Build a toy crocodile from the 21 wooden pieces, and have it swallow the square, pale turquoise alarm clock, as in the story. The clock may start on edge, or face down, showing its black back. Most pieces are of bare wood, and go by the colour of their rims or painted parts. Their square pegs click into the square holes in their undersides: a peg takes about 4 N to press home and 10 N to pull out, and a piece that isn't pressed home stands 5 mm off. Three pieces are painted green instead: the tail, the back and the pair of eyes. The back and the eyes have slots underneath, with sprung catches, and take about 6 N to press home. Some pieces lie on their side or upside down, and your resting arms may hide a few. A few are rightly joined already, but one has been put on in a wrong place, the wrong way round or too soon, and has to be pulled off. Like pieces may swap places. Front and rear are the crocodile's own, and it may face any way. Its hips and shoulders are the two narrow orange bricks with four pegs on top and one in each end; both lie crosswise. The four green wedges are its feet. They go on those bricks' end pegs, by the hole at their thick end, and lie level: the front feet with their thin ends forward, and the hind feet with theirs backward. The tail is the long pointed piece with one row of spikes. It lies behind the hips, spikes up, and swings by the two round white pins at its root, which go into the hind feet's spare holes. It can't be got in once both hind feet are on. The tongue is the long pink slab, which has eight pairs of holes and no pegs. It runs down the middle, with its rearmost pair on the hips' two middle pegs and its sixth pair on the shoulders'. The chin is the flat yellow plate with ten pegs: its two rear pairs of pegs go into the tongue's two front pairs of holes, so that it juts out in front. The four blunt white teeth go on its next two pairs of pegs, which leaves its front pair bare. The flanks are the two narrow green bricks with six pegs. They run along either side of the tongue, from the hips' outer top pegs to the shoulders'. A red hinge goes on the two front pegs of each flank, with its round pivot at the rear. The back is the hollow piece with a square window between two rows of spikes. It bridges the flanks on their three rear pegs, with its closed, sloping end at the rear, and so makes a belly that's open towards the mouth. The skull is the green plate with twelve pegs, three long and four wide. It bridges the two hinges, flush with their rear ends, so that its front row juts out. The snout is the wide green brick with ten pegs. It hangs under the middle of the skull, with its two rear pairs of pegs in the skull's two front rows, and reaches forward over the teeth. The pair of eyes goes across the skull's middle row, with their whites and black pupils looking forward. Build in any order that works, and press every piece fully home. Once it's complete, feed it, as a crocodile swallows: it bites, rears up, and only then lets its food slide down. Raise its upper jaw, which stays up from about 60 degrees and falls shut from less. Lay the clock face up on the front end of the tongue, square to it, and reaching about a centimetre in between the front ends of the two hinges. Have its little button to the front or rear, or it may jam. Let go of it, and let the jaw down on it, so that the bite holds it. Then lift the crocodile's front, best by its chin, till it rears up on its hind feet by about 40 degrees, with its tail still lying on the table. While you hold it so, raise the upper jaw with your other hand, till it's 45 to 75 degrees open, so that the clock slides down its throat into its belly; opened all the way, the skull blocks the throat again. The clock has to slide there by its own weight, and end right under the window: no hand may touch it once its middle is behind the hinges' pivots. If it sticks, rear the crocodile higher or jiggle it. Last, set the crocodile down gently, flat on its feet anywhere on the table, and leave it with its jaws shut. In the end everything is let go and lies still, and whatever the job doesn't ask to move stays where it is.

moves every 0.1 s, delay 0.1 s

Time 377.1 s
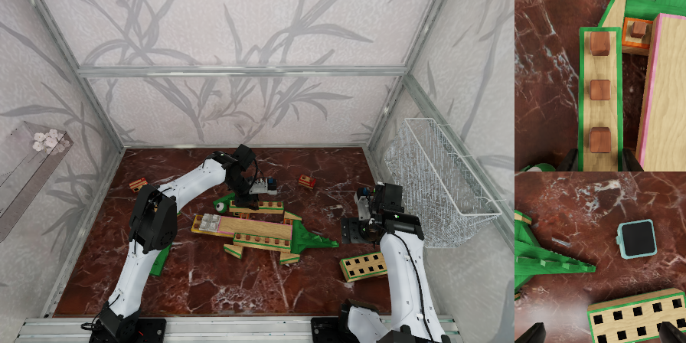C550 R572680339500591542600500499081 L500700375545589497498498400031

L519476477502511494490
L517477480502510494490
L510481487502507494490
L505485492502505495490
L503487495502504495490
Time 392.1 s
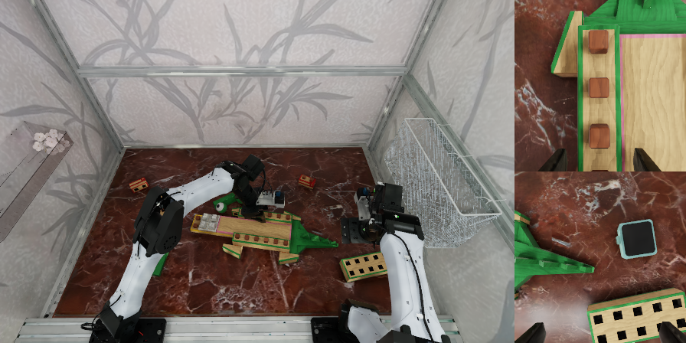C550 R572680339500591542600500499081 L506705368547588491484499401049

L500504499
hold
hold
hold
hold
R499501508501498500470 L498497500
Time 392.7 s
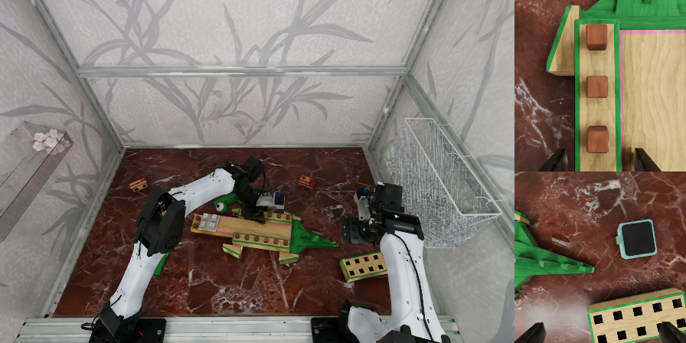C550 R572680339500591542600500499081 L506707367547588490484497401049

R497502516501496500470 L497495499499499501500
R492506533501490500484 L494487499
R488508549502484501500 L492480498
R484509565503475501500 L483468504500497501500
R481510574505469502500 L477456510502494500500
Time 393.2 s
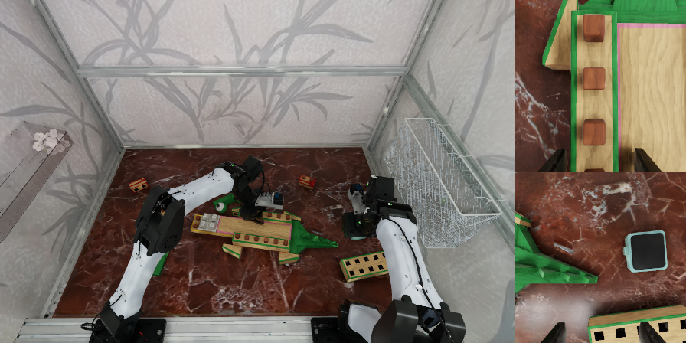C550 R570685347496593537600502508052 L504707367545588488484495401049

R478511578506463502500 L459453521504487500500
R476511577506459503500 L444452527506481500500
R475511575507457504500 L431456526506475501500
R475512572507456504500 L426464523506470502500
R474514568507457505500 L426471517506467503500
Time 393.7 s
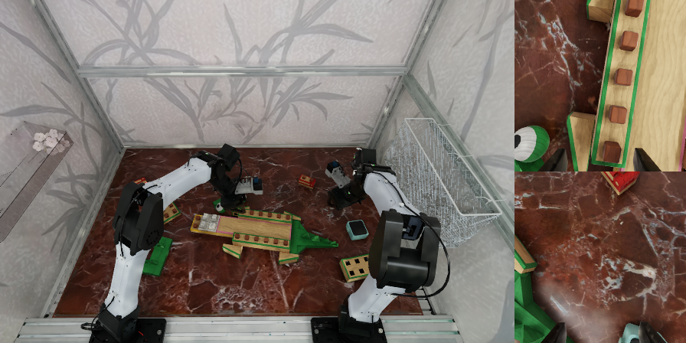C550 R565692377478592532588504548052 L485698374545589496504493400049

R473516564506458506500 L427473513506465504500
R474516558505462506500 L427472508506463504500
R475516552504466506500 L426471505506461504500
R477516539503473505500 L425472498506459504500
R479517529502479504500 L425473492506459504500
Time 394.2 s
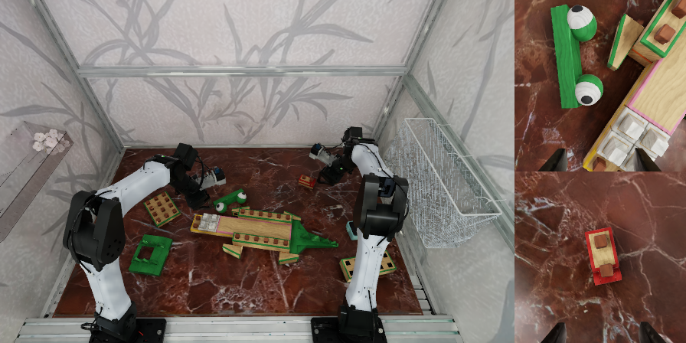C550 R560699408463588529559499581052 L454694375538591514547494412049

R482518510499486504500 L427474485505458504500
R484518500497491504500 L428475480505458504500
R487513493496495503500 L430476473505459504500
R489509494496496503500 L432477466504460504500
R490509494496497503500 L435478460504461504500
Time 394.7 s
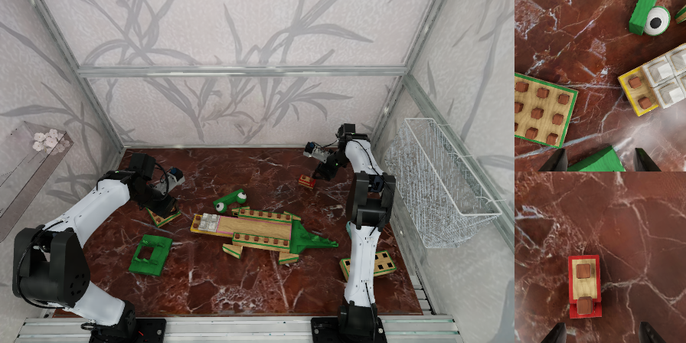C550 R557702414459587526548496588052 L426689366523592530584497446049

R491508494496497503500 L438479454503463503500
R492508495497497503500 L446482450502467503500
R492508495497497503500 L452484448501471503500
R493507496497498503500 L463486455501477503500
R495505497498499502500 L469488461501482503500
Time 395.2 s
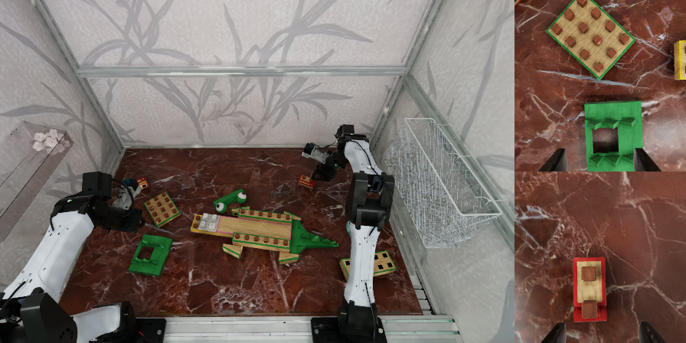C550 R556704414457587524547498588052 L404682349507591540599499485049

R497501498 L480491471500488503500
R499498500 L486494478500491503500
L493496485500495503500
L494497490500496503500
L496496493500497503500
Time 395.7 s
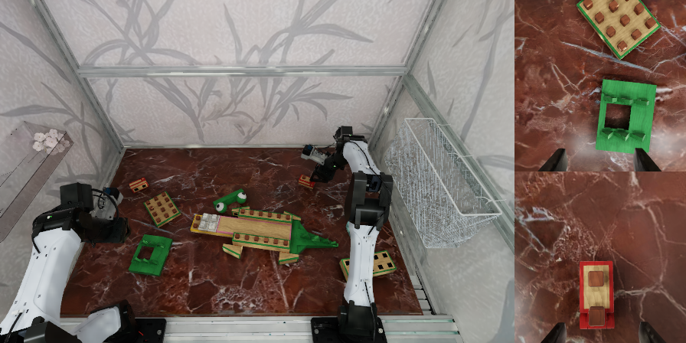C550 R555705413456587522546500589052 L398680341502591541600499497049

L495495495501498503500
L495495495501498503500
L495495496501498503500
L497495497501498503500
L497497498501498503500
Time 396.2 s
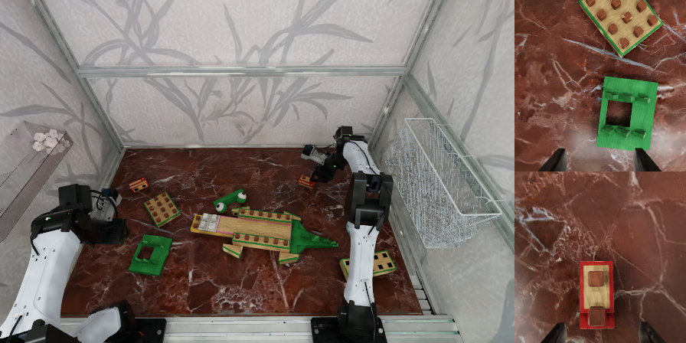C550 R555705413456587522546500589052 L397680340501591541600499498049

L498498499
hold
hold
hold
hold
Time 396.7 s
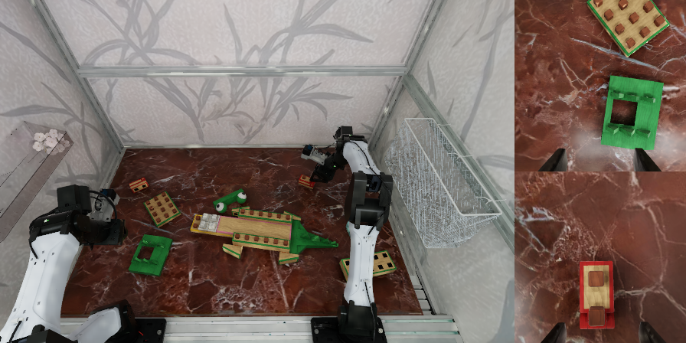C550 R555705413456587522546500589052 L396679339498591542600502500049

hold
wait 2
R498502500
R496505501
R491511502500499500500
R488514504
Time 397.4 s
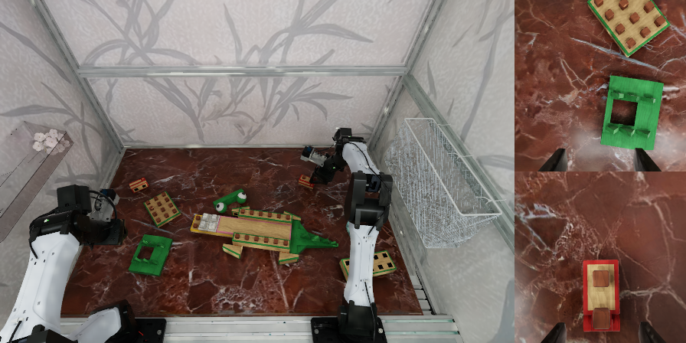C550 R554707412455587521545502589052 L396679339498591542600502501049

R488520506
R490526505
R493525506
R495527507
R497526505
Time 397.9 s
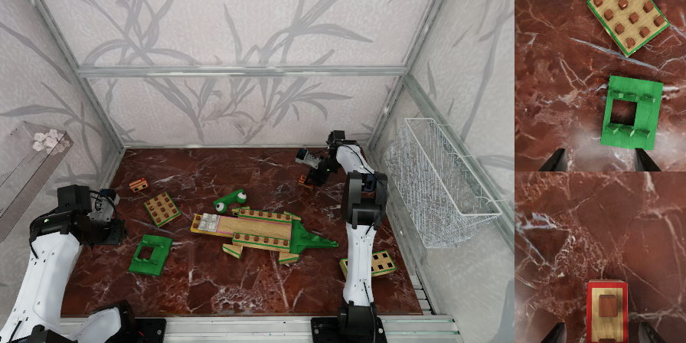C550 R549710413455586523544499590052 L396679339498591542600502501049

R498525503
R499523501497501500500
R500521500497501500500
R500520499497501500500
R500519499497501500500
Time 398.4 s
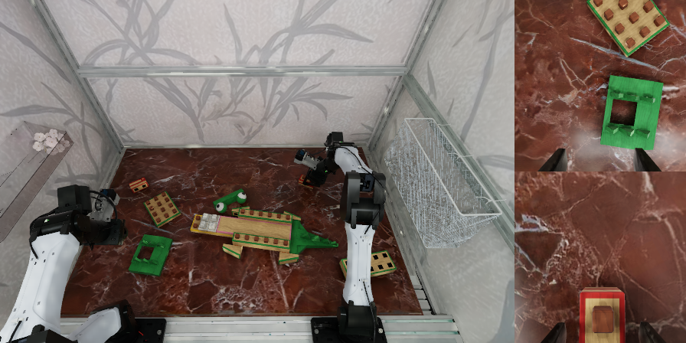C550 R549713415455586524544498590052 L396679339498591542600502501049

R500518499497501500500
R500517499497501500500
R500516499497501500460
R500514498497501500460
R500507497497501500466
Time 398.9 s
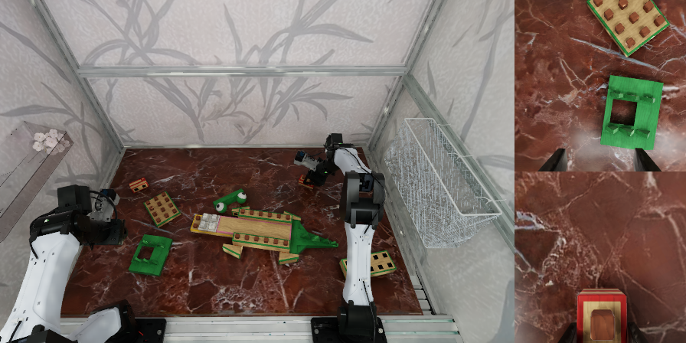C550 R549714415455586524544499590032 L396679339498591542600502501049

R501503496496501500471
R500493495496500500471
R500483495497500500471
R488467487497498499490
R477453481499497499490
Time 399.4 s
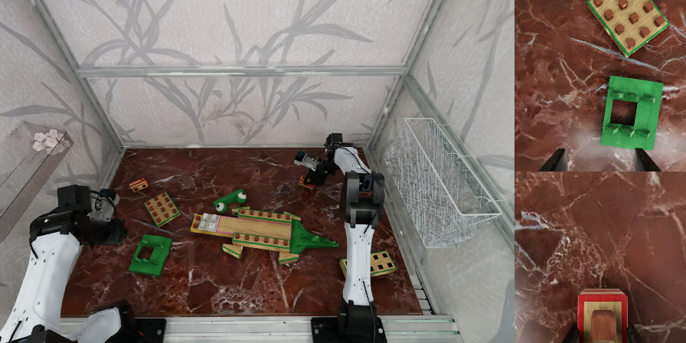C550 R549714414455587521544502590030 L396679339498591542600502501049

R465439475501495499490
R460425472504494499490
R473436481505496499490
R478451482505497499490
R479467480503497499490
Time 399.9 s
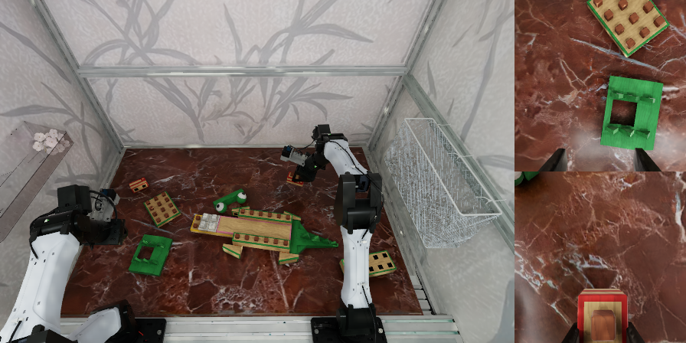C550 R534698406453587517537502593030 L396679339498591542600502501049

R476472476501497499490
R470472476504496499490
R464470475506495499490
R464473475506495499490
R478475488507498500490
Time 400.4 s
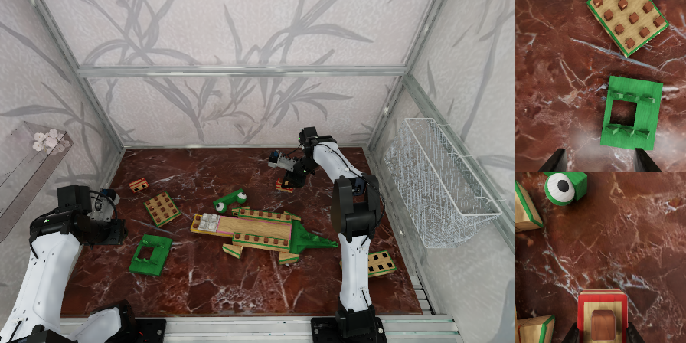C550 R522695395453587510530505595030 L396679339498591542600502501049

R479478489507499500490
R477481486506498500490
R472480481506498500490
R476478487507498501490
R474477486507498501490
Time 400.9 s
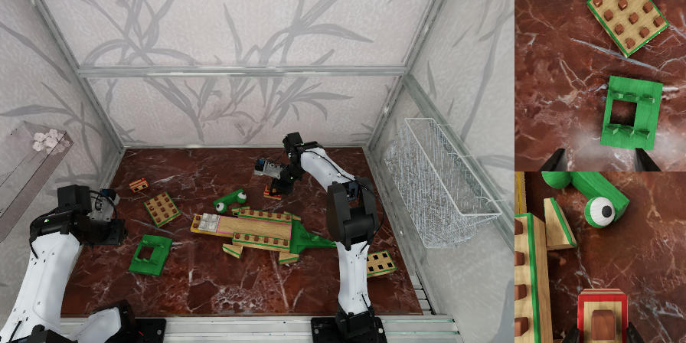C550 R512695387453588508526505597030 L396679339498591542600502501049

R474477487507498501490
R471479483507498501490
R477479487507499501490
R477480486506499501490
R480480490506500502490
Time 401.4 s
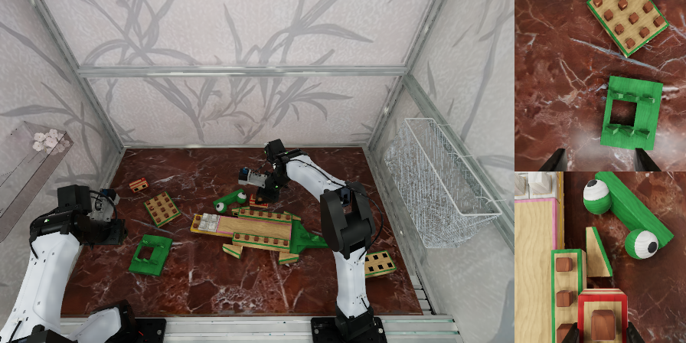C550 R498695377452588505518505598030 L396679339498591542600502501049

R482481490505500502490
R484481490505500502490
R485480492506500502490
R491479497506501501490
R495482501506502502490
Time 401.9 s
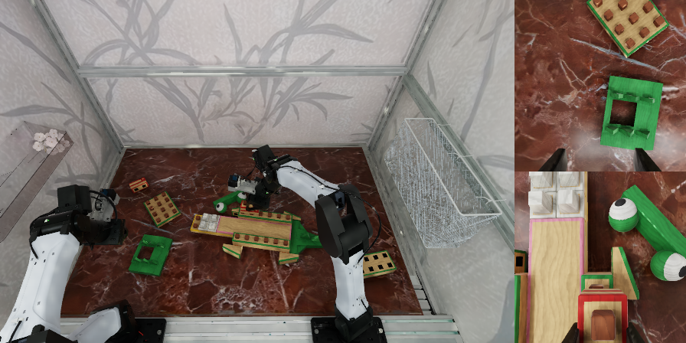C550 R491695372452588503516506598030 L396679339498591542600502501049

R498486504507502502490
R499488505507502502490
R499490504506501501490
R499493503505501501490
R499495502505500500490
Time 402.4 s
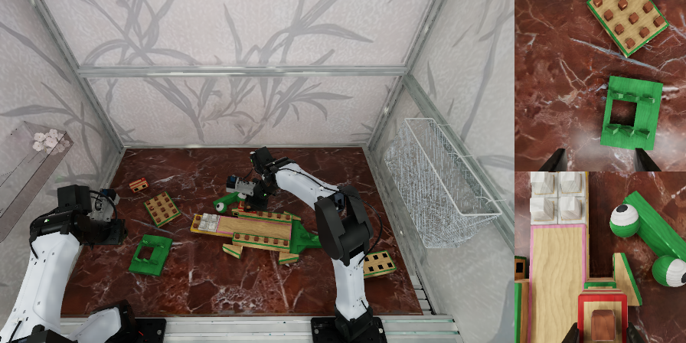C550 R489696371451587505517504598030 L396679339498591542600502501049

R500496501504500500490
R501496500503500499490
R502495500503501499490
R502495500503501499490
R502495500
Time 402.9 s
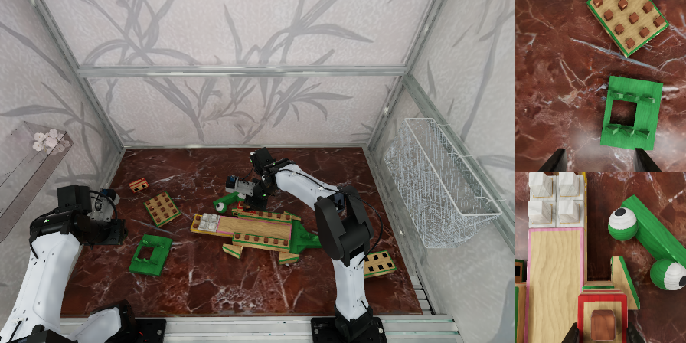C550 R489696372450586506517503598030 L396679339498591542600502501049

R502495500
R502496500
R502496500
R502496501
R502496501
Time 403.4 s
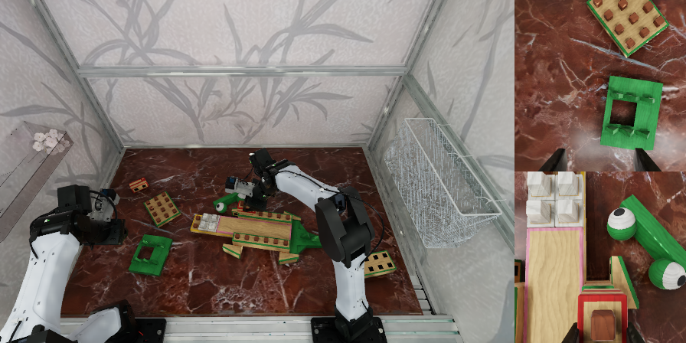C550 R488696372451587508517501598030 L396679339498591542600502501049

R502496501
R502496500
R501496500
R500496501
R499497501
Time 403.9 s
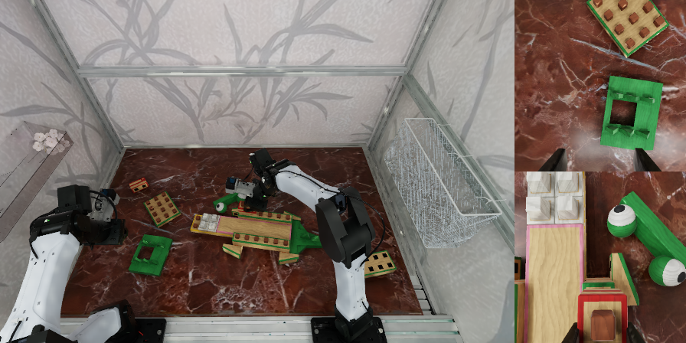C550 R489696371452587508518501598030 L396679339498591542600502501049

R498497502
R498497501
R497497500500499503490
R497497499500498504490
R497497499499498504490
R497498499499498503490
R497499500500498503490
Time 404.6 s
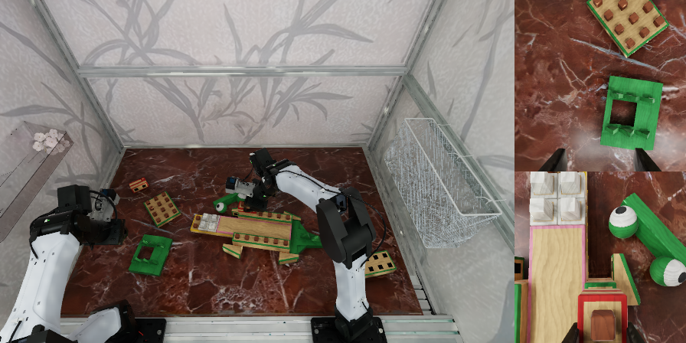C550 R489695371451587508517501598030 L396679339498591542600502501049

R497499500
R497499500
R498499500
hold
hold
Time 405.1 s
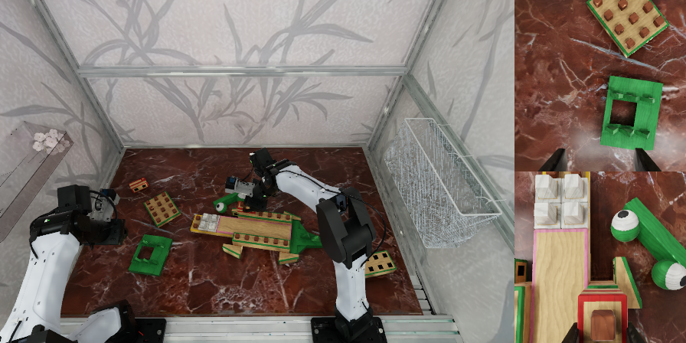C550 R488695370450586507517502599030 L396679339498591542600502501049

hold
hold
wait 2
R500502500
R500503500
R500504500
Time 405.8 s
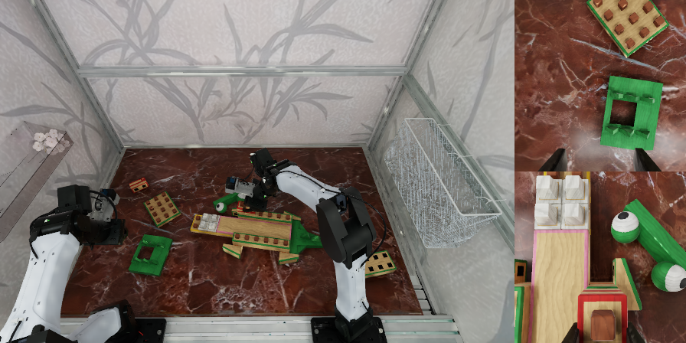C550 R488695371449586507516502599030 L396679339498591542600502501049

R499504500501500499490
R499505500
R499505500
R499504500
R499504499
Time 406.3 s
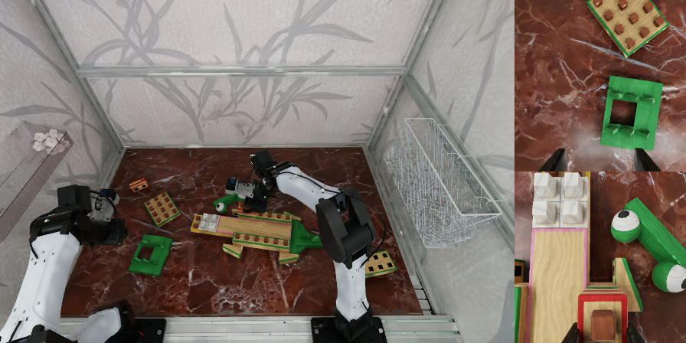C550 R488696371449586507516501599030 L396679339498591542600502501049

R499504499
R499503500
R499502500
R499502500
R500502500
R500502501
R500502501
R500502501
R500502501
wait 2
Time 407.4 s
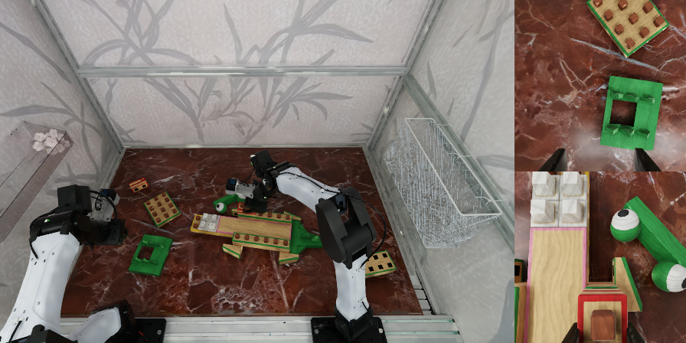C550 R488696371449586508516501599030 L396679339498591542600502501050

hold
R504508497498500497490
R508514493496501496490
R523541479488502486490
R538569465479503477490
R537566466480503478490
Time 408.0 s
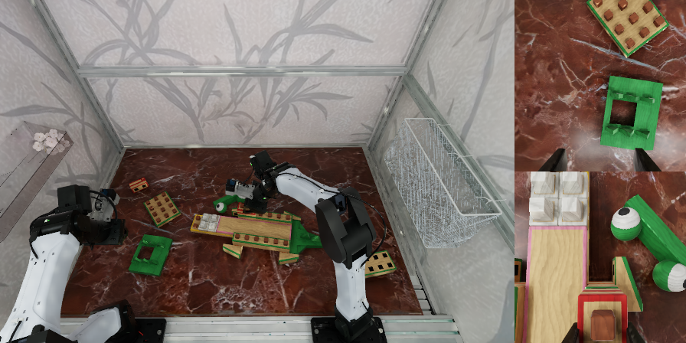C550 R488697371450586508516500599030 L396679339498591542600502501050

R536562466480502479490
R535557466481502480490
R535558466481502480490
R518525481490501490490
R502493497498500500490
R500489499499500502490
R498486501501500503490
R498486501
R498487500
R499487500
R499487500
R499487500
R499487500
R499487500
R499488500
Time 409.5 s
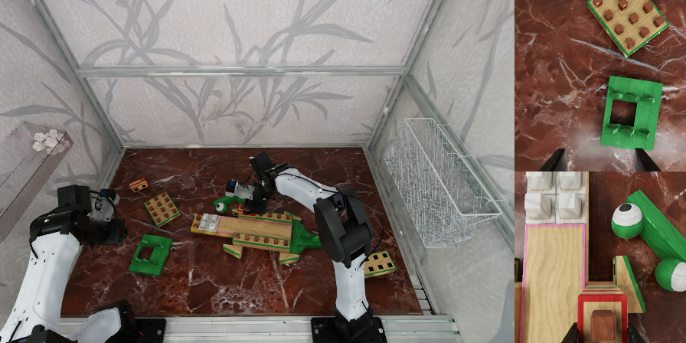C550 R489698370451587507516501599030 L396679339498591542600502501050

R498488500
R498489500
R497490501
R497490501
R497492501
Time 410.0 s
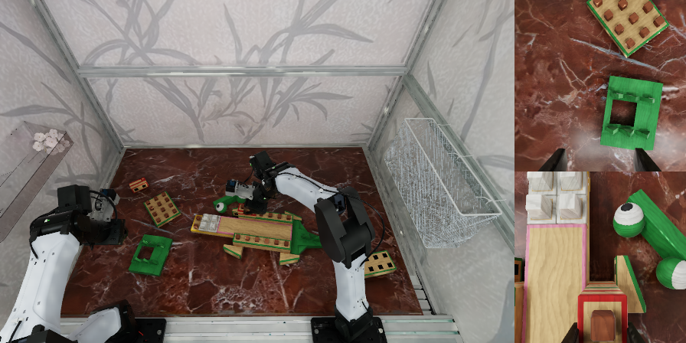C550 R489697370451587507516501599030 L396679339498591542600502501050

R497493502
R497495502
R497496502
R497496502
R497496502
R497497502
R497497502
R498498502
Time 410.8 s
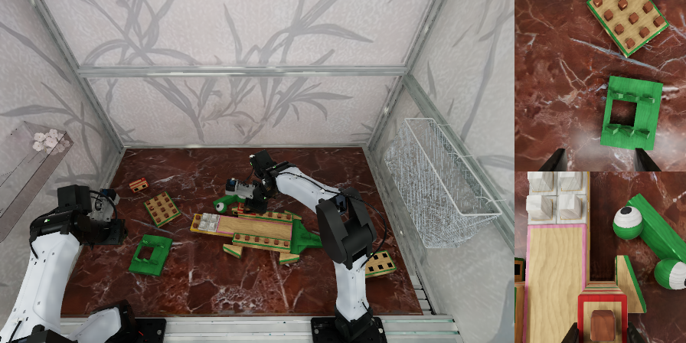C550 R489696370450586507516501599030 L396679339498591542600502501050

R499499501
R499499501
hold
hold
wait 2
R500504500 L498501509500499500534
